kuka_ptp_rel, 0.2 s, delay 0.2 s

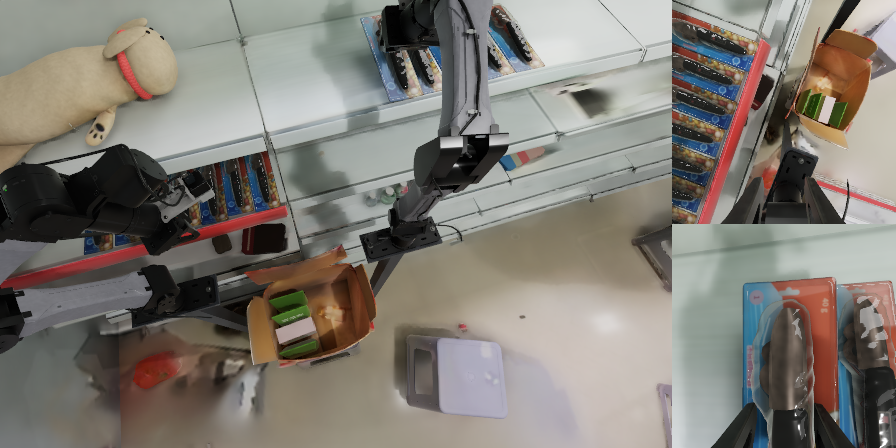R joints -12 82 111 -84 -12 -5, 309 -324 361, 57 11 -81, 0 -99 -14, 40. L joints -69 52 74 -90 0 0, 60 157 257, 14 -34 -93, -93 -37 -1, 30. Camera -233 -52 816, 37 -10 -92, -27 -96 0

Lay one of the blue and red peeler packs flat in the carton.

R: GRIP(0.0)
L: PTP_REL {A1 -0.22, A2 -0.12, A3 -0.01, A4 0.02, A5 -0.16, A6 -0.38}
L: GRIP(30.0)
